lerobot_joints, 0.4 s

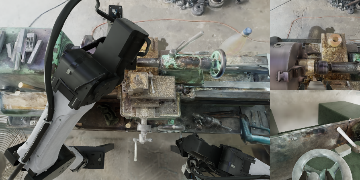R joints 67 50 29 -45 1 -110, 83 -131 994, 18 37 -91, 3 93 38, 21. L joints -40 103 132 -82 -27 -30, 354 111 1301, 72 0 -69, -1 -100 -1, 24. Camera 102 52 1722, 28 2 -96, 2 -100 -2
{"right_j1.pos": 66.7, "right_j2.pos": 50.0, "right_j3.pos": 28.6, "right_j4.pos": -45.1, "right_j5.pos": 1.4, "right_j6.pos": -110.0, "right_grip.pos": 23, "left_j1.pos": -40.5, "left_j2.pos": 102.7, "left_j3.pos": 131.9, "left_j4.pos": -81.5, "left_j5.pos": -27.5, "left_j6.pos": -29.8, "left_grip.pos": 26}

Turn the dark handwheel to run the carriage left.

{"right_j1.pos": 70.4, "right_j2.pos": 57.4, "right_j3.pos": 34.5, "right_j4.pos": -45.3, "right_j5.pos": 3.3, "right_j6.pos": -107.9, "right_grip.pos": 22, "left_j1.pos": -40.5, "left_j2.pos": 102.7, "left_j3.pos": 131.9, "left_j4.pos": -81.5, "left_j5.pos": -27.5, "left_j6.pos": -29.8, "left_grip.pos": 0}
